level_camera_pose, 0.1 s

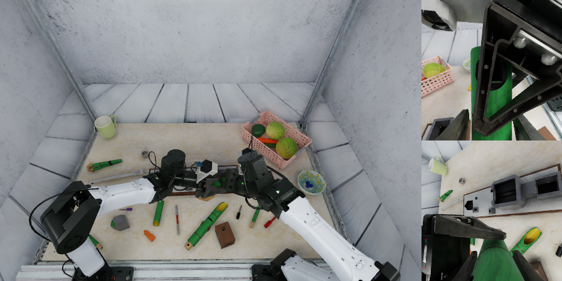R 50 650 378, -49 68 55, 82 58 2, 39. L 40 666 376, 98 19 -4, -5 4 -100, 52. Camera 881, 0 76 65, 100 0 0
R513663344451568555582558502039 L510666344598519496495504400052

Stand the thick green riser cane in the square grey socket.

R512662345450567555581558502000
